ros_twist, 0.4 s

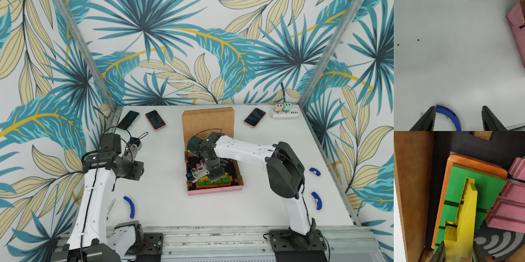R 249 -5 69, 2 -10 -100, 94 33 -2, 26. L 233 310 171, 40 -12 -91, -26 -96 1, 52. Camera -128 65 859, 62 0 -78, -2 -100 -2

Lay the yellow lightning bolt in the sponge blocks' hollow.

right_twist: {linear: {x: -0.003, y: 0.009, z: -0.002}, angular: {x: 0.01, y: 0.00, z: 0.00}}
right_gripper: {position: 0.019}
left_twist: {linear: {x: 0.000, y: 0.000, z: 0.000}, angular: {x: 0.00, y: 0.00, z: 0.00}}
left_gripper: {position: 0.052}
